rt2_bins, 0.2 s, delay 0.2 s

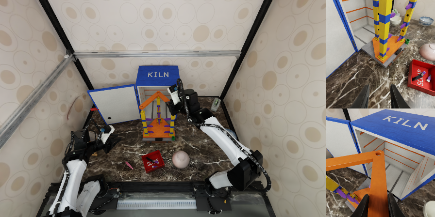R 376 -73 337, 73 54 -43, 59 -81 -1, 26. L 231 222 199, 60 -68 -42, -75 -66 0, 32. Camera -145 -36 907, 64 0 -77, -1 -100 0

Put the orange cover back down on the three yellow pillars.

0 127 128 127 127 129 128 255 128 128 128 128 128 128 170
